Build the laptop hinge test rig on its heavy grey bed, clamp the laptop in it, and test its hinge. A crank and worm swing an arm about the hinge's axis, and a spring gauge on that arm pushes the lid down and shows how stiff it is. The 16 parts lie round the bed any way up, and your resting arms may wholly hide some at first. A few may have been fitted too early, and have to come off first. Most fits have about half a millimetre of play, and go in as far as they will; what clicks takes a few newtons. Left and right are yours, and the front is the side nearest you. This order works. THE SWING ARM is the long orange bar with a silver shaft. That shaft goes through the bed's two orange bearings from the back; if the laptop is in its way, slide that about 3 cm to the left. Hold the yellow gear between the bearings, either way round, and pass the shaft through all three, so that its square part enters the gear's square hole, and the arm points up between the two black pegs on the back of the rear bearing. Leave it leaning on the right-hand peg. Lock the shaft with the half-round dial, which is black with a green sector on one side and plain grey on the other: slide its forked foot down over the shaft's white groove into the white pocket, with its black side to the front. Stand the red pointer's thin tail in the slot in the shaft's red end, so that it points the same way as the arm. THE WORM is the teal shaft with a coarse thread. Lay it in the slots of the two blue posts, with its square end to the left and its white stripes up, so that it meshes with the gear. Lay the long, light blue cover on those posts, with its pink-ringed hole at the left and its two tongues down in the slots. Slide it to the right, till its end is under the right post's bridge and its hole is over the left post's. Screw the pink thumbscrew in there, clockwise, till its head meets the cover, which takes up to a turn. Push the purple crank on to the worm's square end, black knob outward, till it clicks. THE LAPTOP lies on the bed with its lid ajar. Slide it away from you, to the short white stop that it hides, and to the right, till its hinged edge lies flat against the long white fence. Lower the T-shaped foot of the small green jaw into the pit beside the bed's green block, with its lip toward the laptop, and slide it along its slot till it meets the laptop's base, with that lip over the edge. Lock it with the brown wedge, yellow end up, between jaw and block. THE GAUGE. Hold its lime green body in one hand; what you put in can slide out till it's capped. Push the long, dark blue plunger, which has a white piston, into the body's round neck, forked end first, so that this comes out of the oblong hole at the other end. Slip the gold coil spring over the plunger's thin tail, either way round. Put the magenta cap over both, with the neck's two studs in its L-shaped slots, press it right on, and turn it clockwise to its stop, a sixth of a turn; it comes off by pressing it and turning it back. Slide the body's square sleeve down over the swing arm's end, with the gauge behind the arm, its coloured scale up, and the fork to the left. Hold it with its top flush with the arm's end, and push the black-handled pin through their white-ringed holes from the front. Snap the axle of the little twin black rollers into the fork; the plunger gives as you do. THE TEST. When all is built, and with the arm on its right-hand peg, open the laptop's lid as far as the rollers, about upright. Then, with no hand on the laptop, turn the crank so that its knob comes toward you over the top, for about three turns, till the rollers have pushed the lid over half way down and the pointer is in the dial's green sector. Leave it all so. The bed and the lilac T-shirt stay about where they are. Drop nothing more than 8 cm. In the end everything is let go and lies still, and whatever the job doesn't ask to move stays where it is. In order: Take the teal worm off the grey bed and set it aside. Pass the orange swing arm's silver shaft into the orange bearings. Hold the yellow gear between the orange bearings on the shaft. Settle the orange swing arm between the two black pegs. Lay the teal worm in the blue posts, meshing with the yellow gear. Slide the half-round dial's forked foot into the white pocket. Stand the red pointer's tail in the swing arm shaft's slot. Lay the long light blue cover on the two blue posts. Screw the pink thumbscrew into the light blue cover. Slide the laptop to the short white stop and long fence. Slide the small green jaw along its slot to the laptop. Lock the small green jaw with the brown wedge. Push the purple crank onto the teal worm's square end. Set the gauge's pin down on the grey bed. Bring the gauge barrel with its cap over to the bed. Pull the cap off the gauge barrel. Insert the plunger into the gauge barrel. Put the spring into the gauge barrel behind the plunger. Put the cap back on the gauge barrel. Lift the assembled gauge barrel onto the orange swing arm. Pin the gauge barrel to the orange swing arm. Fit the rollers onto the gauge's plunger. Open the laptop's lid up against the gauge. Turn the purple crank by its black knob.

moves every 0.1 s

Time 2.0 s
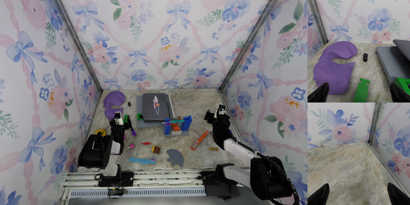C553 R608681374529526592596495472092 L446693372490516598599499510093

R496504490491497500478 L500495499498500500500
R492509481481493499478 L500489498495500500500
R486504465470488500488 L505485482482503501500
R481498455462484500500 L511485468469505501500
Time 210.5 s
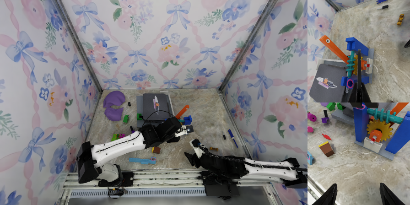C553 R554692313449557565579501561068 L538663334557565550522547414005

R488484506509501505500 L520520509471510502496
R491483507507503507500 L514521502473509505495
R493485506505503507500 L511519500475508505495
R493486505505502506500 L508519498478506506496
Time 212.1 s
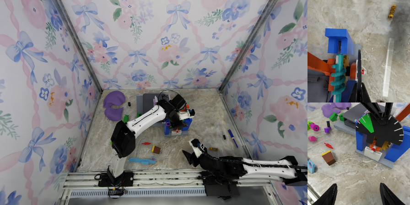C553 R552688314448549570580500560068 L545680350549587510516502401005

L500503498497504500495
L500502496497504500495
L499503495497504500495
L499502495497503500495
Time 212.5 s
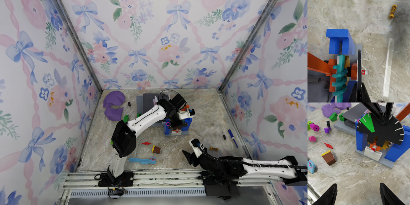C553 R552688314448549570580501560068 L546680350549587509516502401005

L499502495497503500495
L499502495497503500495
L499502495497503500495
L500501496498502500495
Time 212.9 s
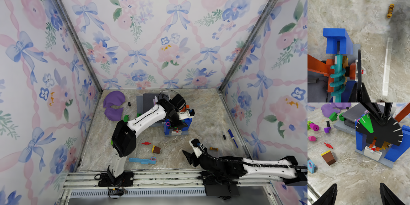C553 R552688314448549570580501560068 L545680350549587507514500401005

L500500498
hold
hold
hold
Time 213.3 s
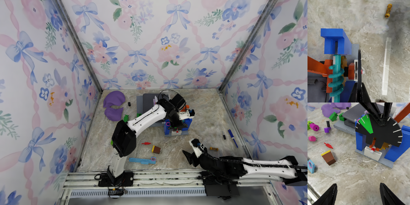C553 R552688314448549570580501560068 L545680349549587505513499401005

hold
L501502503
L502503506501501499495
L502503506
L502504506
L503504505
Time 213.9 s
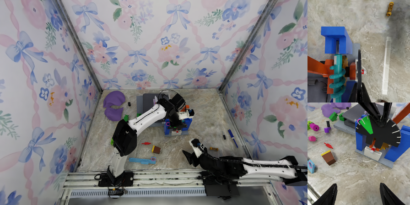C553 R552688314448549570580501560068 L545682350548587505512499401005

L504504504
L504505504
L503506503
L502506502
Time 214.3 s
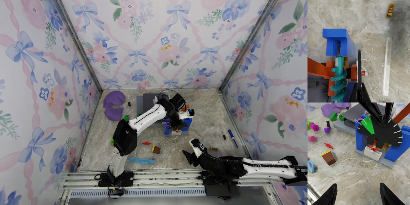C553 R552688314448549570580501560068 L546682351549587506512500401005

L501506501
L501506501
L501506501
L500506501
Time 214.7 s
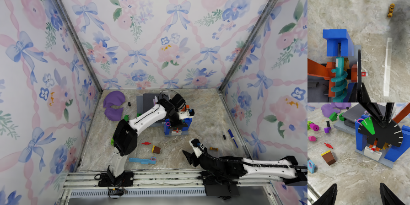C553 R552688314448549570580501560068 L546683351550587506512500401005

L500505500
L500503500
hold
hold
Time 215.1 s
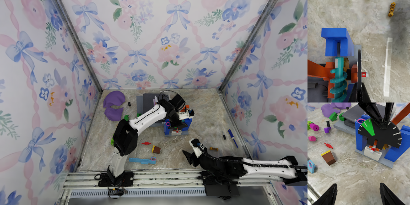C553 R552688314448549570580501560068 L546684351550586506512500401005

L501500500
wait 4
L500503500
L500505500
L500508500
L501509500
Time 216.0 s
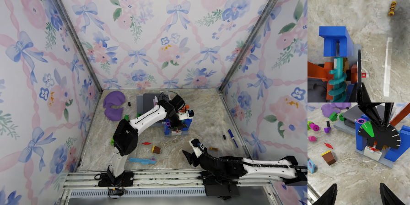C553 R552688314448549570580501560068 L546685351550587505512500401005

L501509500
L501509500
L501509500
L501509500
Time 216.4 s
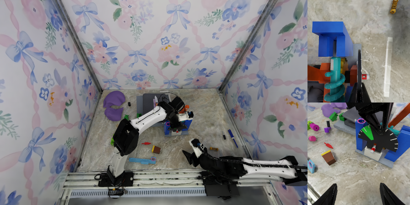C553 R552688314448549570580501560068 L546689351550587505512499401005

L501508501
L501508501
L501508501
L501510500
